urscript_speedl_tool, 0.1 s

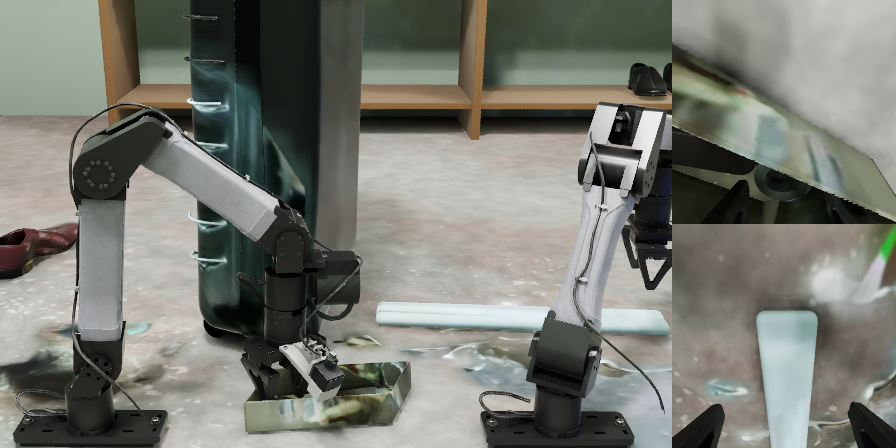R 532 557 1359, -1 100 -1, -9 -1 -100, 92. L -74 629 1067, -3 100 -1, -77 -3 -64, 55. Camera 663, 0 33 94, 100 0 0

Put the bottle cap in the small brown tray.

speedl(in_tool([0.000, 0.000, 0.000, 0.00, 0.00, 0.00]), a=5) # right
rq_move(0) # right
speedl(in_tool([-0.009, 0.012, -0.144, -0.03, -0.02, 0.00]), a=5) # left
rq_move(103) # left
